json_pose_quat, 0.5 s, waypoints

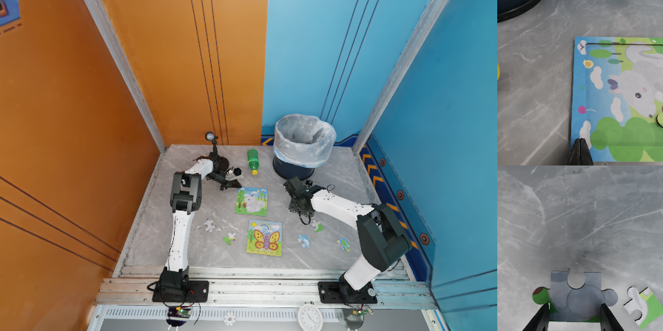R 316 -177 66, 35 -16 -92, -37 -93 2, 40. L 465 106 18, -9 -81 -58, -99 10 1, 0. Camera -122 48 897, 64 1 -77, 1 -100 -1
{"right": {"position": [0.316, -0.177, 0.066], "rotation": [0.048, 0.964, -0.180, 0.192], "gripper": 0.040}, "left": {"position": [0.465, 0.106, 0.018], "rotation": [0.344, 0.598, -0.658, 0.303], "gripper": 0.000}}

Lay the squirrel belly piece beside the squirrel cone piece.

{"right": {"position": [0.328, -0.111, 0.075], "rotation": [0.030, 0.965, -0.155, 0.212], "gripper": 0.037}, "left": {"position": [0.460, 0.110, 0.004], "rotation": [0.337, 0.608, -0.661, 0.284]}}
